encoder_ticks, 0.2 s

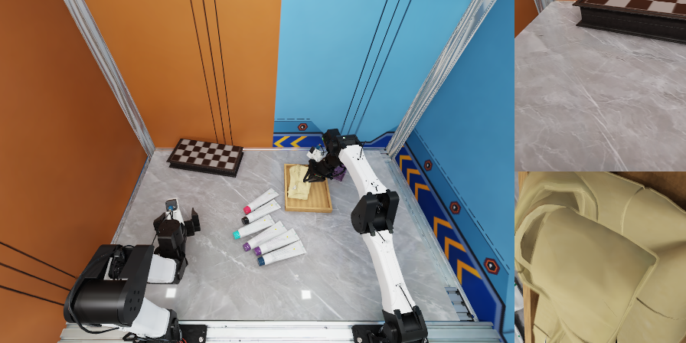R joints 9 159 162 -83 -29 8, 526 -138 53, 6 50 -86, 8 -87 -50, 12. L joints -1 90 14 59 -14 -1, 361 345 72, 92 23 -32, 22 -97 -8, 96. Camera -54 57 797, 64 1 -77, 0 -100 -1
2151,3858,3896,1107,1721,2134,12,2041,3070,2208,2722,1893,2033,96

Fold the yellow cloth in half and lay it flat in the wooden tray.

2152,3841,3907,1084,1685,2115,0,2041,3070,2208,2722,1893,2033,96
